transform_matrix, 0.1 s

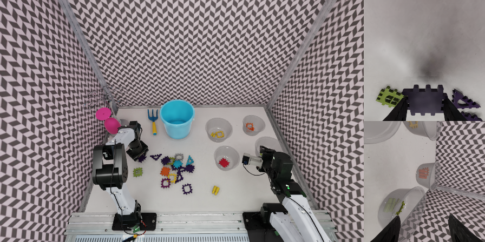R 276 -318 156, 87 -7 -48, 48 -3 88, 63. L 314 321 43, -4 -2 -100, 73 -69 -1, 48. Camera -103 74 892, 63 1 -78, 0 -100 -1
right matrix: 0.077 0.479 0.874 0.276 0.997 -0.028 -0.072 -0.318 -0.010 0.877 -0.480 0.156; gripper: 0.063
left matrix: 0.684 0.728 -0.044 0.314 0.728 -0.685 -0.025 0.321 -0.048 -0.015 -0.999 0.043; gripper: 0.048

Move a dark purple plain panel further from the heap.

right matrix: 0.077 0.478 0.875 0.276 0.997 -0.027 -0.072 -0.318 -0.011 0.878 -0.479 0.156; gripper: 0.064
left matrix: 0.750 0.661 -0.018 0.326 0.661 -0.750 -0.024 0.327 -0.029 0.006 -1.000 0.024; gripper: 0.032
